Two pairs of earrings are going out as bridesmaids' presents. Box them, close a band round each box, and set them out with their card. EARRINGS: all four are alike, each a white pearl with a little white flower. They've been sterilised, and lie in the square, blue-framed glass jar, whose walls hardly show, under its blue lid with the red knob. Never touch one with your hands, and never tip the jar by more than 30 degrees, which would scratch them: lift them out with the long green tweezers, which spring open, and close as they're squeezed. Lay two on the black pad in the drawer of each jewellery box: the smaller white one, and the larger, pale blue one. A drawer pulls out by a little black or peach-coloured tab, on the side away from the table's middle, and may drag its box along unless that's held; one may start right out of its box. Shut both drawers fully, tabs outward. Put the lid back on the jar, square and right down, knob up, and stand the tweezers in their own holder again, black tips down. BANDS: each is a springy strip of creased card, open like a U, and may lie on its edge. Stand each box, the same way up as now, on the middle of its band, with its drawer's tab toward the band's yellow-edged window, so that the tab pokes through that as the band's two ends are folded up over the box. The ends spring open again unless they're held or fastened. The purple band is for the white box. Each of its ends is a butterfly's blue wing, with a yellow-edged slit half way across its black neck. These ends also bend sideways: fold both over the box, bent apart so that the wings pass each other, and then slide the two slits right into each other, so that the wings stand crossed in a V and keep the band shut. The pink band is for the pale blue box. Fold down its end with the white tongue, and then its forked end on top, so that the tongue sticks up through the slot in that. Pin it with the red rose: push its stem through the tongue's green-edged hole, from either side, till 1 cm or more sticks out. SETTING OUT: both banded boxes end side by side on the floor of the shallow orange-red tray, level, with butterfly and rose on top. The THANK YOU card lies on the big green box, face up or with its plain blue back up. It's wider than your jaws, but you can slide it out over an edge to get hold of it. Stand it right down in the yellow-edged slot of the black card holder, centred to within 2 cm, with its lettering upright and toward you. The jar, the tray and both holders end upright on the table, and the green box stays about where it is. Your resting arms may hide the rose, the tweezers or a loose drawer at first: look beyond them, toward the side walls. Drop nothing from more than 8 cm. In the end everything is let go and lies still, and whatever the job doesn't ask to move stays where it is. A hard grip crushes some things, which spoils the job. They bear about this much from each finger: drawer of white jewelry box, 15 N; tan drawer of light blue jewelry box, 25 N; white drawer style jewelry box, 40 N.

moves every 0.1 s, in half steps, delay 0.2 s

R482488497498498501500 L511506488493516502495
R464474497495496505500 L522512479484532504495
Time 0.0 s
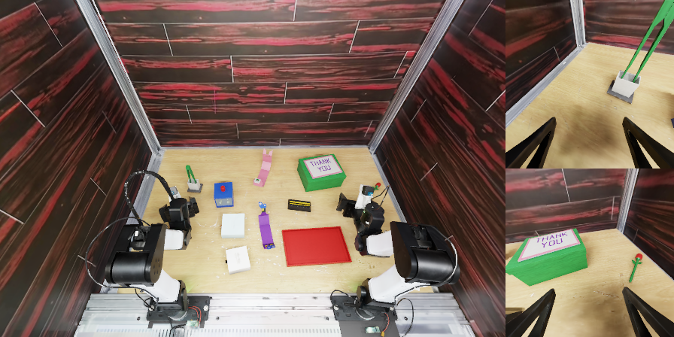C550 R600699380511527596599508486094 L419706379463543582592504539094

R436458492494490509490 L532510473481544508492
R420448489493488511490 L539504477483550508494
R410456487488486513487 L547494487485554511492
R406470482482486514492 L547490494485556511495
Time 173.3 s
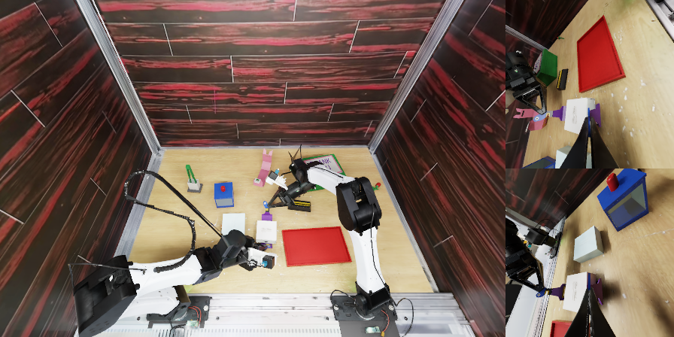C550 R513701368416544468504564576001 L509700328574554540494564424002

hold
L498502501
R499502502500500500508 L498502501
L498504501499500502508
L498502501
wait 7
R500506484515498500500 L499496512482500499500
R501514465527496499500 L500490523466498497500
R505508458541496502500 L498488531452498494500
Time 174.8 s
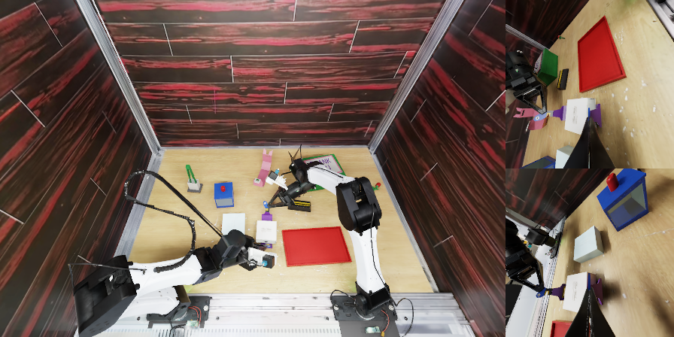C550 R513701368416544468504564577002 L509700328574555539494563423002

R503500466551496503500 L497494528446496492500
R502494478561496506500 L491500525444496494500
R501494482564496507500 L492500523442496493500
R503498482561492512500 L495494526448492486500
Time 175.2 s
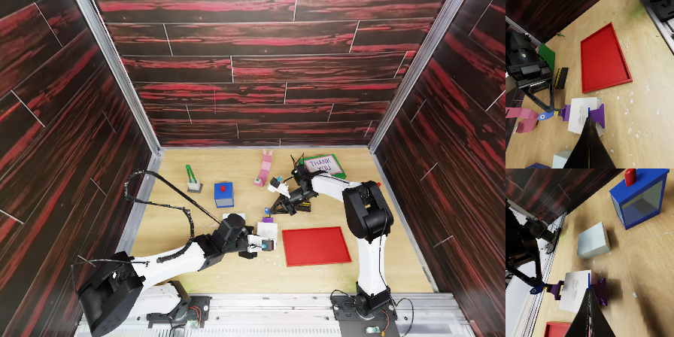C550 R514701360415545474500550587002 L509698334576559528498545411002

R503498482559486520500 L497492528452488479500
R509504488557486521500 L495496526453486475500
R516506488556486523500 L495494528453484475500
R515502483556484525500 L497490534453482473500
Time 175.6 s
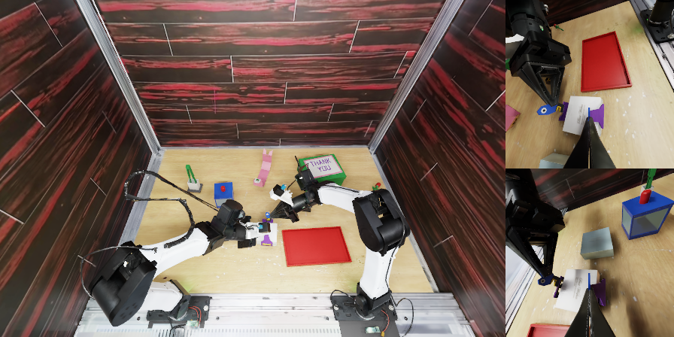C550 R514701356412544481492527596002 L508698339579559517505520402002

R513496481557482525500 L499486535456482472500
R512500487555484519500 L500492523454484478500
R509508490553488510500 L499498512453488483500
R504510486550488507500 L501496511456490486500
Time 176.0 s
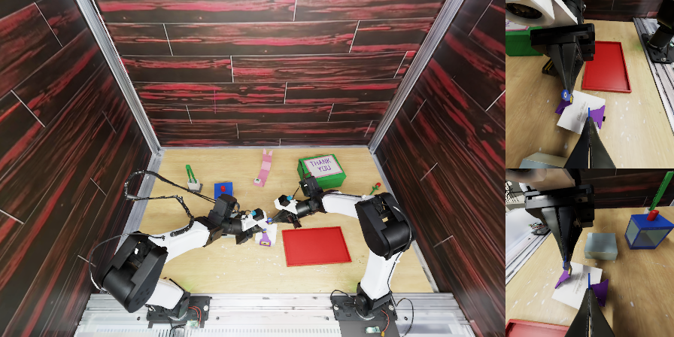C550 R516702352409539484482499598002 L506700343583555511518492402002

R499512481546486506500 L501498511457490489500
R499516481549490502500 L503498511456494493500
R500518484549494501500 L505500514454496494500
R501520482552498497500 L504500516452498496500
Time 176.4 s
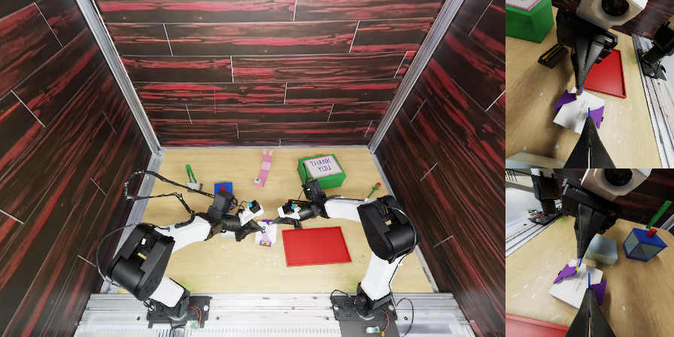C550 R517702351408537486477479595002 L506701345584553505522474406002

R498522485553500495500 L502502515452500496500
R499522489547504496500 L501500513462502496500
R498522493541506494500 L501498511470506496500
R499522496535508495500 L502498509474506497500
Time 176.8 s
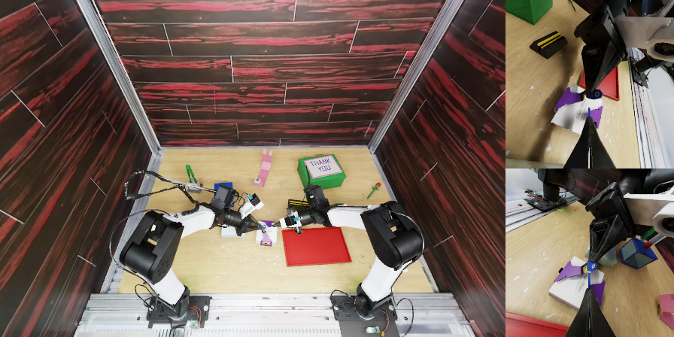C550 R517704348408539495476455586002 L506702347584553491522450416002

R497520495533508494500 L502498509476506498500
R499518496531510494500 L500502506474506497500
R500518494531510494500 L498502506474506497500
R501516496522508495500 L497502503482504497500
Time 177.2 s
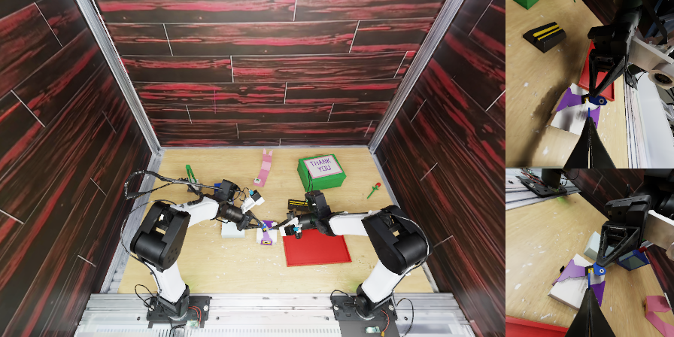C550 R516705347408540502477443579002 L507703348584551482520439423002

R502512499514506495500 L496498501490504497500
R501500504506506500500 L499500498
R500488508505506503500 L500506494498500499500
R500488508505504503500 L499506496
